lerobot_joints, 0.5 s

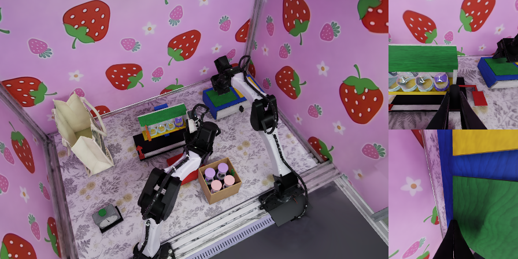R joints 0 144 136 -52 -2 90, 609 -302 95, 52 3 -86, -86 1 -52, 0. L joints -55 115 81 6 -47 -22, 408 -59 177, 94 -7 -33, -7 -100 0, 18. Camera -185 196 1096, 50 -24 -83, -43 -90 -1
{"right_j1.pos": -0.2, "right_j2.pos": 143.6, "right_j3.pos": 136.3, "right_j4.pos": -51.6, "right_j5.pos": -2.3, "right_j6.pos": 90.4, "right_grip.pos": 0, "left_j1.pos": -55.1, "left_j2.pos": 115.2, "left_j3.pos": 80.7, "left_j4.pos": 5.6, "left_j5.pos": -47.0, "left_j6.pos": -22.3, "left_grip.pos": 19}

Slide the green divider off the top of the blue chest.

{"right_j1.pos": -0.6, "right_j2.pos": 144.8, "right_j3.pos": 136.5, "right_j4.pos": -47.4, "right_j5.pos": -0.9, "right_j6.pos": 90.2, "right_grip.pos": 0, "left_j1.pos": -54.8, "left_j2.pos": 115.9, "left_j3.pos": 80.3, "left_j4.pos": 6.5, "left_j5.pos": -46.1, "left_j6.pos": -22.2, "left_grip.pos": 5}
